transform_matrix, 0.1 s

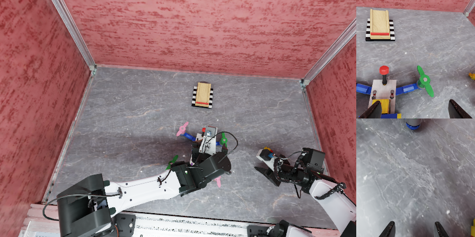R 257 -268 47, 43 54 -72, 84 -53 11, 42. L 284 -59 157, 80 -33 -50, -25 -94 22, 74. Camera 25 54 827, 47 3 -88, 8 -100 1
right matrix: 0.319 0.843 0.433 0.257 0.660 -0.526 0.537 -0.268 0.680 0.115 -0.724 0.047; gripper: 0.042
left matrix: 0.546 -0.248 0.800 0.284 0.048 -0.944 -0.326 -0.059 0.836 0.217 -0.504 0.157; gripper: 0.074

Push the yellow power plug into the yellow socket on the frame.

right matrix: 0.436 0.722 0.537 0.296 0.695 -0.649 0.309 -0.316 0.572 0.238 -0.785 0.060; gripper: 0.039
left matrix: 0.574 -0.228 0.786 0.280 -0.008 -0.962 -0.273 -0.041 0.819 0.151 -0.554 0.132
